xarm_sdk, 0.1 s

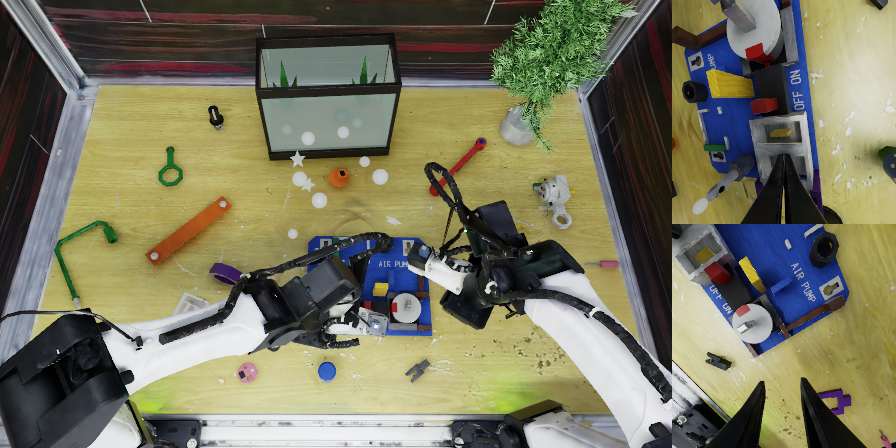R 220 -208 93, 12 18 -98, 86 -51 1, 37. L 206 -9 45, 23 -34 -91, -94 16 -30, 0. Camera 4 -5 857, 42 -1 -91, 0 -100 1
right.set_servo_cartesian([220.0, -208.5, 92.5, 179.1, -12.8, 59.8])
right.set_gripper_position(347)
left.set_servo_cartesian([206.2, -9.5, 45.4, -161.7, -16.7, -105.2])
left.set_gripper_position(0)

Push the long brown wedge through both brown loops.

right.set_servo_cartesian([273.0, -190.2, 88.6, 178.3, -12.1, 79.0])
right.set_gripper_position(251)
left.set_servo_cartesian([196.5, 3.4, 20.2, -165.3, -13.6, -104.2])
